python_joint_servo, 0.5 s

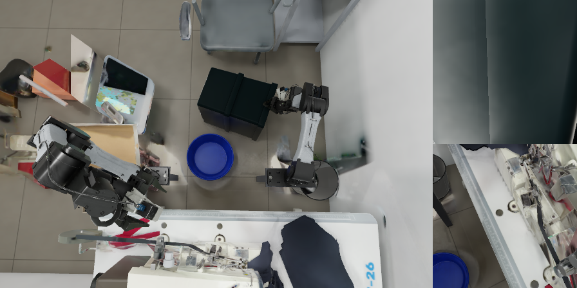R joints 56 50 91 -86 -1 -11, 89 -170 1084, 38 61 -69, 90 -42 13, 92. L joints 168 177 94 4 -44 12, -425 282 430, -28 -65 -71, 22 67 -70, 34. Camera 18 -6 1705, -16 0 -99, -2 100 0
right.servo_j([0.983, 0.864, 1.591, -1.493, -0.025, -0.198])
right.gripper.move(0.092)
left.servo_j([2.933, 3.087, 1.639, 0.069, -0.766, 0.215])
left.gripper.move(0.034)

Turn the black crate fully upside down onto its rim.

right.servo_j([1.351, 0.912, 1.497, -1.447, -0.011, -0.110])
left.servo_j([2.912, 3.113, 1.664, 0.047, -0.755, 0.187])
left.gripper.move(0.024)
